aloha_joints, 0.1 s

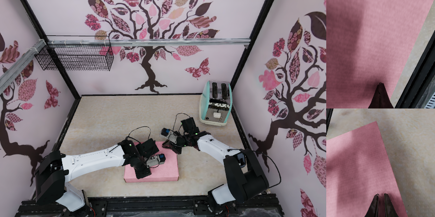R joints 22 84 45 -18 -43 -42, 265 -77 109, 13 78 -61, 98 -20 -4, 10. L joints -61 93 66 -54 4 11, 142 19 83, 4 -18 -98, -95 -30 2, 0. Camera -143 -54 879, 65 -2 -76, -3 -100 0
[-1.059, 1.615, 1.159, -0.941, 0.065, 0.197, 0.00, 0.387, 1.461, 0.784, -0.317, -0.749, -0.740, 0.11]

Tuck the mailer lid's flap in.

[-1.061, 1.613, 1.158, -0.937, 0.057, 0.197, 0.00, 0.383, 1.510, 0.748, -0.221, -0.721, -0.758, 0.11]
